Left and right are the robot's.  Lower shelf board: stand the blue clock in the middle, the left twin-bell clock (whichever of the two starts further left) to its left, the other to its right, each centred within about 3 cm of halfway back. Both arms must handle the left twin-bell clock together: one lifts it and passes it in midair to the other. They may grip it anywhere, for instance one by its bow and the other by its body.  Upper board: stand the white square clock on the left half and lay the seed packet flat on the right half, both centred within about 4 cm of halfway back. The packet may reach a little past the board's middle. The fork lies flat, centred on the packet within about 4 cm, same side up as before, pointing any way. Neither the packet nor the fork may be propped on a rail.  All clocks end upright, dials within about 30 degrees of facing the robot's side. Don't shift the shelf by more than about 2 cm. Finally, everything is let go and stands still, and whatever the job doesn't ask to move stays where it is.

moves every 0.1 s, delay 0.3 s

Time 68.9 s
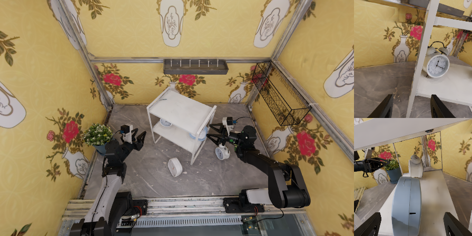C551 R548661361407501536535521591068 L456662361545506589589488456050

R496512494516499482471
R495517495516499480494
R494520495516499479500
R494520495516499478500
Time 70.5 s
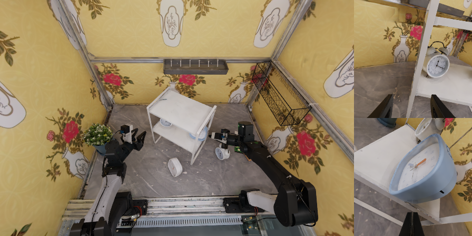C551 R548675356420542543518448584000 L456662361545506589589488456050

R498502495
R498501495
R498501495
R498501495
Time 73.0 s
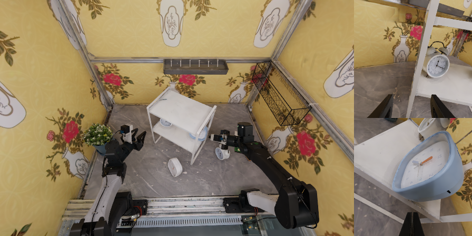C551 R548676356422544544515445582000 L456662361545506589589488456050

hold
R494500504500499500500
R487499508501497500500
R480499512
R477495517
R477489520504501501500
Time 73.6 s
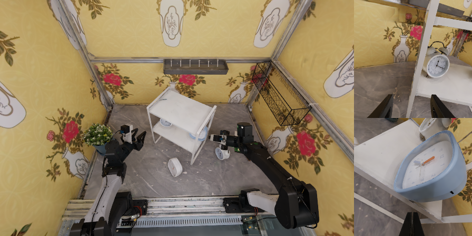C551 R547677355421545543514446583000 L456662361545506589589488456050

R479485522505502502500
R484485521505503502500
R485486520506502502500
R485488518505501501500
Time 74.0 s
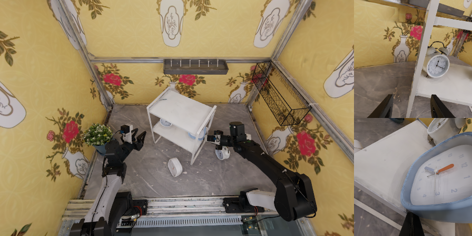C551 R540680356421547538511449585000 L456662361545506589589488456050

R489489516505501501500
R490489515504502501500
R490489515504502502500
R492488514504501502500
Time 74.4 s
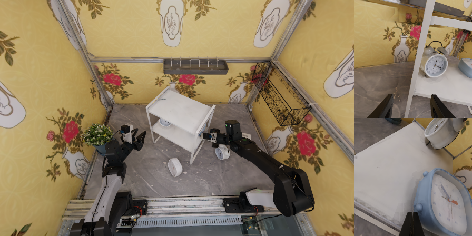C551 R536679359421547539511448585000 L456662361545506589589488456050

R496489511504501502500
R499490507504500501500
R499490506504500501500
R499490506504500501500
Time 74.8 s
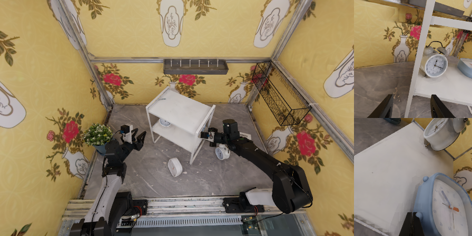C551 R533679360421547539512449585000 L456662361545506589589488456050

R499490506504500501500
R499490506504500501500
R499490506504500501500
R499491506504500501500
R499491506504500501500
R499493505503500501500
R499495504
R499495504
R500495504
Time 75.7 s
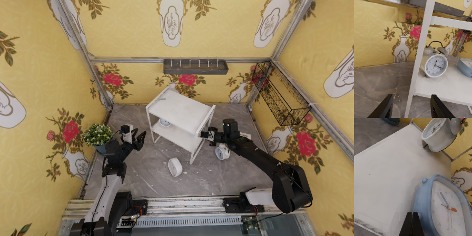C551 R533678361421546540512448584000 L456662361545506589589488456050

R500495504
R499496503
R499496503
R499496503
R499496503
R499496503
R499496503
R500496503
R499496503
R499496503
R499496503
R500496503
R500495508
R500495512503498501500
R501498515502498501500
R503502514500498500500
R503503512
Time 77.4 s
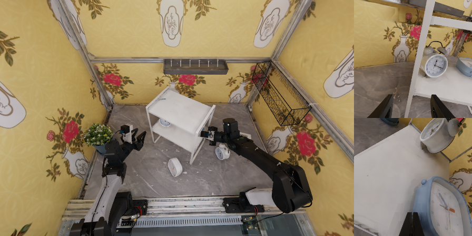C551 R533677362420545540512447584000 L456662361545506589589488456050

R502502511
R502503510
R502504509
R502504507
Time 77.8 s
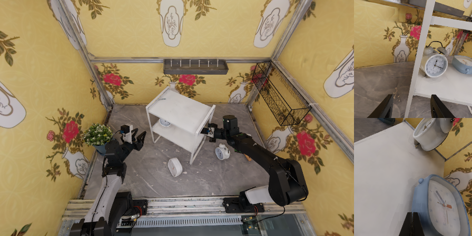C551 R534677367420544541513446583000 L456662361545506589589488456050

R502504506
R502504505
R503505506498499500500
R502505504
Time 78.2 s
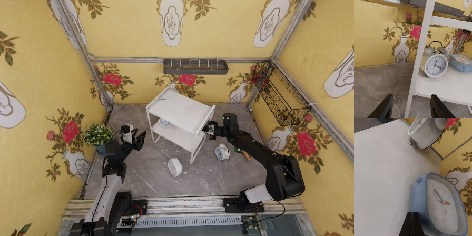C551 R534677370420544541512445583000 L456662361545506589589488456050

R502504501
R501503498498499500500
R501503498
R501504498
